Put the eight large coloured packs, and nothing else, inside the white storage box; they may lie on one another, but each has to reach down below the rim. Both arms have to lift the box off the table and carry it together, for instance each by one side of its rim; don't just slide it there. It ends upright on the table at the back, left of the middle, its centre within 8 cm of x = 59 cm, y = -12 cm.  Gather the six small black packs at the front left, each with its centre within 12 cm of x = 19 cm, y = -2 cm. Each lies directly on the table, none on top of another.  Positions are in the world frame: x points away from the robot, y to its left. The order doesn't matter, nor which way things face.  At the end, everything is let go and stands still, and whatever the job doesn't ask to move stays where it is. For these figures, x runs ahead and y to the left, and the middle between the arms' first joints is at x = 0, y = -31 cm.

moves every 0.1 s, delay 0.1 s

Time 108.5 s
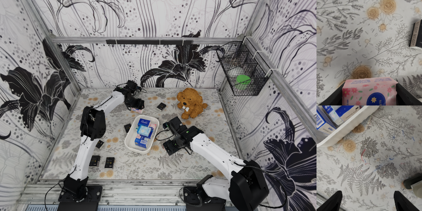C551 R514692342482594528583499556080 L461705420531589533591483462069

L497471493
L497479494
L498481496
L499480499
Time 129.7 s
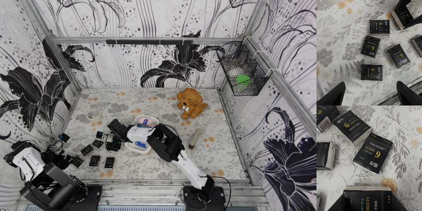C551 R419716352434575503502498600063 L380691327525587544589498453080

R504508496 L500484503480476502500
R504502496 L498486504483472504500
R504497497 L496488505485469506500
R504485497 L495489506488467507500
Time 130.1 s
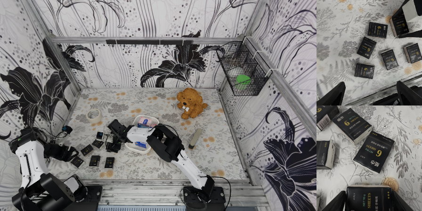C551 R419717352435576502502498600069 L384684330520592533594491468080

R504474497 L493488508492466508500
R505458498500501499500 L491487510496465508500
R505441501 L490487511499466508500
R503440502502501502500 L488490509500473508500
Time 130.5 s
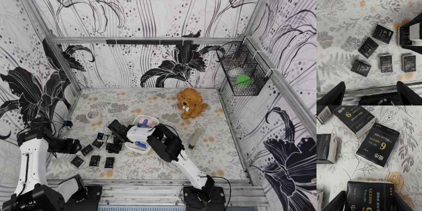C551 R421717350439579500502502600069 L387680332509595529600493494080

R511439505502507502493 L487487513503475507500
R521446505500513499493 L488483517505476508500
R531457505498520495480 L490482519505482507500
R536466505496524492484 L490484518504487507500
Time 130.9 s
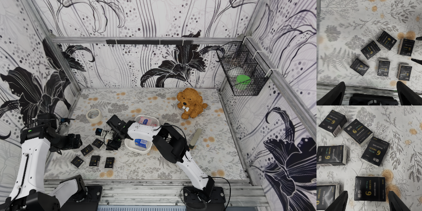C551 R423704350438578502506502600060 L388676335501595531599495514080

R536474507496527491479 L491492515503493506500
R535479507496528490487 L495499513502498506500
R535481507496529491484 L505503517502505506483
R535480507497530491490 L513505522502509506483
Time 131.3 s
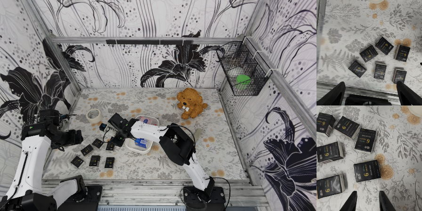C551 R430700351444583510526506596036 L389674338499595532598494519080

R535478507499531492493 L520508528503512506465
R534476506500531493500 L522510531504513506474
R534476505501531493500 L523511533505511505479
R535476506501531494500 L524512533506510505492
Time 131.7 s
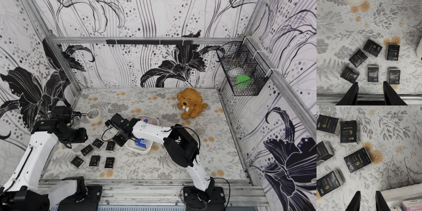C551 R439697352456588520554507584025 L400676343505595531600494501038

R537477507503532494500 L525513533506508505495
R538478507504532495500 L525513534507507504500
R539478506505532495500 L526514535507505504500
R539478506506532496500 L526513535507504504500
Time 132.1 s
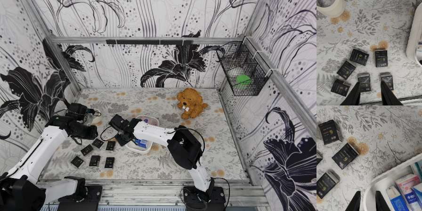C551 R446695353468590530575505566025 L411679350510594532599494487032

R539479507507532497500 L528513535507504503500
R540480508508532497500 L527511537508503503500
R541481508510531498500 L528508539509502502500
R541482508511531498500 L530505541510501502500
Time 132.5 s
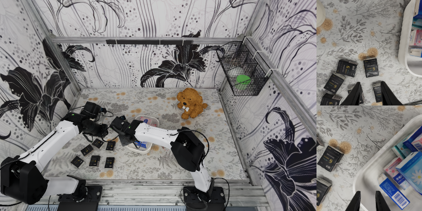C551 R454694353481590539590501543025 L422685356513594530598493479032

R542482507513531499500 L532503542511500501500
R540481508514531500500 L532503542511500501500
R541480509516530501500 L532504542511499501500
R541479510517530502500 L532505542511498501500
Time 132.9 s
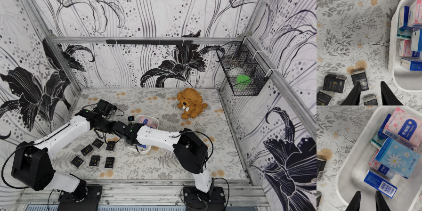C551 R463694354493587548598498518025 L433688363516593532596492474032

R544479510518530502500 L533505541510498501500
R546479510519529503500 L533506541510499501500
R548483510518526503500 L530508539509499501500
R546486510516522502500 L525511535509499501500
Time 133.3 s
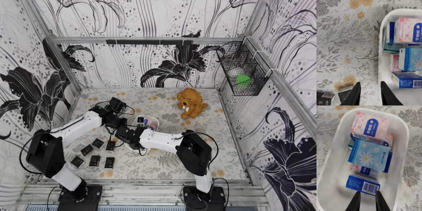C551 R474695354506582557600499492025 L445691371518592534595491471032

R540487511515518502500 L520512530508499502500
R533486511514515502500 L516510527508499502500
R528485511513512502500 L513507525508499502500
R522486511511509501500 L508504522508498502500
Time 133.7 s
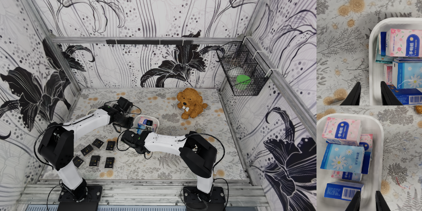C551 R483697354513578561598501478025 L452695376520592534595491469032

R516488510510507501500 L504503519507498502500
R514489510508505500500 L502504517507498502500
R513491509508504499500 L501504517507498503500
R514492508507504498500 L501505516507498503500
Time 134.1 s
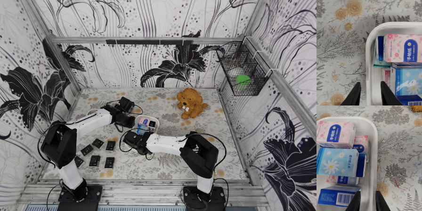C551 R485699355514577563597504474025 L454696377521591535595490469032

R514493508507504498500 L501506515506498503500
R514493508507504498500 L500506515506498503500
R513491508507504498500 L500505514506498503500
R513489508506503497500 L499504514506498503500
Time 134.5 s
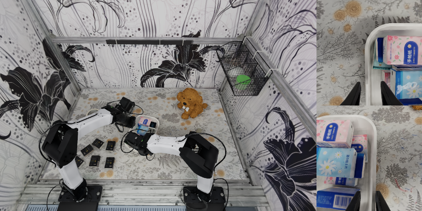C551 R485701355513577563596505474025 L454697378521591535595490469032

R512487508506503497500 L499503513506498503500
R513487507506503497500 L499503513506498503500
R513487507506503496500 L499503513506498503500
R513487507506503496500 L498503511505498503500
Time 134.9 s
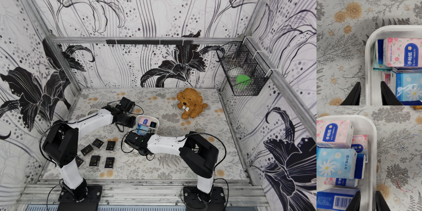C551 R485701355513576563596505473025 L455697379520591537595491469032

R512488506505503497500 L498502507503498502500
R509490504504502497500 L499500504
R506492501503501498500
R503497500
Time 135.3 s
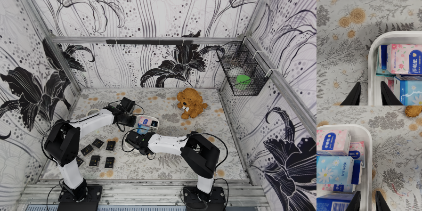C551 R488698357516573566596505471025 L454698381518590540595494470032

hold
hold
hold
hold
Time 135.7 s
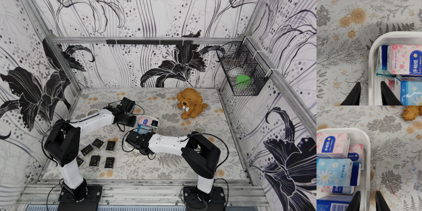C551 R488697357518572567596504471025 L454698382517590540595495471032

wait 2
R500505499 L501504499
R500509499 L501508499
R500515500 L502516498
R497518501 L502523498
R496520502 L501527496
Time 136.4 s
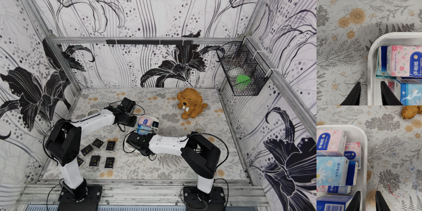C551 R490700356518572567596503471025 L455699382518590541595494471032

R495522502 L499528496
R495522502 L499524497
R495521502 L499520499
R495518502499500501474 L499517499501500500468
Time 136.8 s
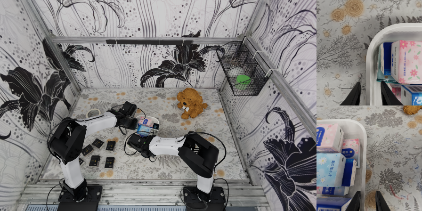C551 R490704356518572567596503471025 L455706381518590540595494470032

R495517501499500501475 L498515498501500500468
R497514500499500500491 L498511497500500500487
R497513500498499499494 L496511495499501502494
R497512500498498499494 L495510495499502503494
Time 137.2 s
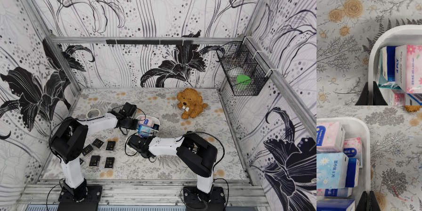C551 R489705357517571568595506470006 L456707382519589541596492472006

R497512500498498499494 L495510494499502503494
R497506499498498499494 L494505495499502503494
R497501500498498499494 L494500495499502503494
R496485500498498499494 L493486495499502503494
R495469500498498499494 L493472496499502503494
R492455505 L490458500499501503494
R490445512 L487447505501501503494
